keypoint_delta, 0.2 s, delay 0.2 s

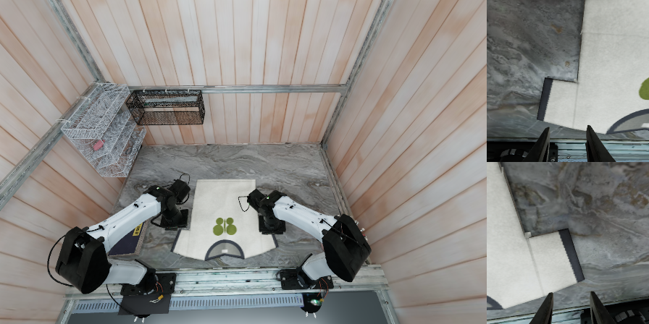R 118 827 298, 13 99 -1, 99 -13 -5, 36. L -266 812 313, 3 100 -4, 100 -3 8, 37. Camera 900, 0 77 63, 100 1 0

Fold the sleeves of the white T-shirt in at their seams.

R500490517477498510483507487 L476504501483504516477495497
